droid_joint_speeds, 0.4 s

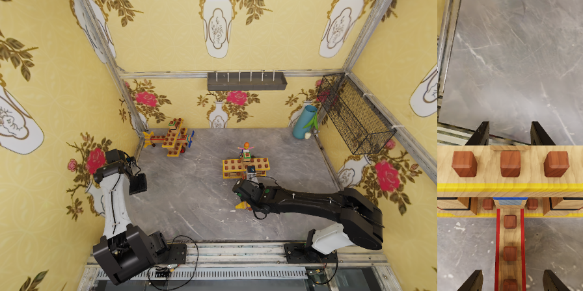R joints 60 85 48 -24 37 46, 255 -71 116, 72 3 -70, 5 -100 1, 52. L joints 27 68 63 -69 4 11, 216 402 186, 28 6 -96, 26 -97 1, 37. Camera -141 58 882, 65 1 -76, 0 -100 -2

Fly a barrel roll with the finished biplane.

[0.00, 0.00, 0.00, 0.00, 0.00, 0.00, 0.41, 0.02, 0.01, 0.01, -0.02, 0.01, 0.01, 0.59]
